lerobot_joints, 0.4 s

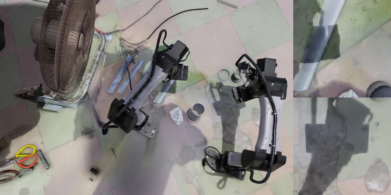R joints 17 86 96 -86 1 -28, 278 -147 255, 23 6 -97, 69 -71 12, 91. L joints -13 72 72 -74 5 -32, 240 158 203, 25 -15 -96, 28 -93 22, 91. Camera -189 85 1258, 26 12 -96, 42 -91 0
{"right_j1.pos": 16.8, "right_j2.pos": 86.2, "right_j3.pos": 95.9, "right_j4.pos": -86.3, "right_j5.pos": 1.0, "right_j6.pos": -28.0, "right_grip.pos": 100, "left_j1.pos": -13.1, "left_j2.pos": 71.9, "left_j3.pos": 71.7, "left_j4.pos": -73.9, "left_j5.pos": 5.4, "left_j6.pos": -31.8, "left_grip.pos": 99}

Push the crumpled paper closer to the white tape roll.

{"right_j1.pos": 16.8, "right_j2.pos": 86.2, "right_j3.pos": 95.9, "right_j4.pos": -86.3, "right_j5.pos": 1.0, "right_j6.pos": -28.0, "right_grip.pos": 100, "left_j1.pos": -12.0, "left_j2.pos": 71.9, "left_j3.pos": 74.1, "left_j4.pos": -74.7, "left_j5.pos": 6.0, "left_j6.pos": -29.9, "left_grip.pos": 100}
